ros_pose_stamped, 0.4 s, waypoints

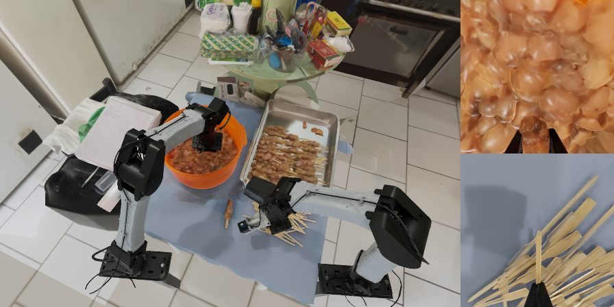R 149 -83 33, 0 -1 -100, 92 38 -1, 2. L 409 151 57, 19 3 -98, -3 -100 -4, 23. Camera -105 41 853, 53 3 -85, 7 -100 1
right_pose: {position: {x: 0.1494, y: -0.0826, z: 0.0334}, orientation: {x: 0.555, y: 0.832, z: -0.006, w: 0.004}}
right_gripper: {position: 0.0022}
left_pose: {position: {x: 0.4085, y: 0.1512, z: 0.0569}, orientation: {x: -0.995, y: 0.015, z: -0.094, w: 0.016}}
left_gripper: {position: 0.0235}

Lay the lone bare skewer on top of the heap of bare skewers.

right_pose: {position: {x: 0.1491, y: -0.0828, z: 0.0354}, orientation: {x: 0.554, y: 0.832, z: -0.004, w: 0.002}}
right_gripper: {position: 0.0002}
left_pose: {position: {x: 0.4071, y: 0.1436, z: 0.0617}, orientation: {x: -0.995, y: 0.014, z: -0.098, w: 0.001}}
left_gripper: {position: 0.0181}
